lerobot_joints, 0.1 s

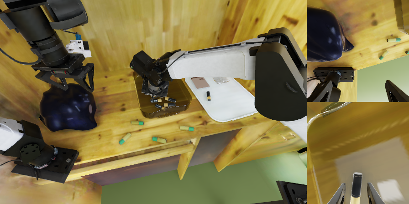R joints 61 148 125 -40 21 57, 343 94 22, 52 20 -83, 3 -98 -21, 35. L joints -37 76 75 -90 0 -37, 159 280 201, -1 0 -100, -1 -100 0, 85. Camera -77 -5 439, 64 17 -75, 17 -98 -7
{"right_j1.pos": 61.2, "right_j2.pos": 148.2, "right_j3.pos": 124.9, "right_j4.pos": -39.9, "right_j5.pos": 21.3, "right_j6.pos": 57.2, "right_grip.pos": 37, "left_j1.pos": -37.1, "left_j2.pos": 75.7, "left_j3.pos": 75.4, "left_j4.pos": -90.0, "left_j5.pos": 0.3, "left_j6.pos": -37.1, "left_grip.pos": 90}

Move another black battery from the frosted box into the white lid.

{"right_j1.pos": 61.1, "right_j2.pos": 147.9, "right_j3.pos": 124.5, "right_j4.pos": -39.5, "right_j5.pos": 21.2, "right_j6.pos": 56.3, "right_grip.pos": 39, "left_j1.pos": -37.1, "left_j2.pos": 75.7, "left_j3.pos": 75.4, "left_j4.pos": -90.0, "left_j5.pos": 0.3, "left_j6.pos": -37.1, "left_grip.pos": 90}
